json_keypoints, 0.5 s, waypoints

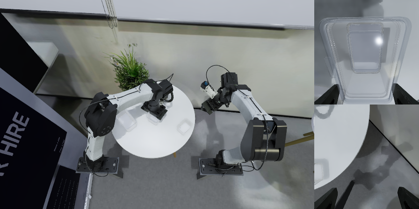R 308 -268 101, 29 26 -92, 66 -75 -1, 92. L 258 26 68, -1 2 -100, -56 -83 -1, 78. Camera -132 -14 886, 48 3 -87, 2 -100 -2
{"right": {"points": [273.8, -299.3, 211.3, 271.0, -225.8, 101.3, 345.0, -309.3, 100.2]}, "left": {"points": [260.1, 23.7, 188.0, 231.0, -14.9, 67.8, 285.7, 66.3, 68.3]}}

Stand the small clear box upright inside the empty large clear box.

{"right": {"points": [273.7, -299.2, 211.4, 270.7, -225.4, 101.4, 345.1, -309.4, 100.2]}, "left": {"points": [260.3, 22.0, 220.4, 230.9, -23.5, 100.6, 292.3, 65.1, 100.3]}}
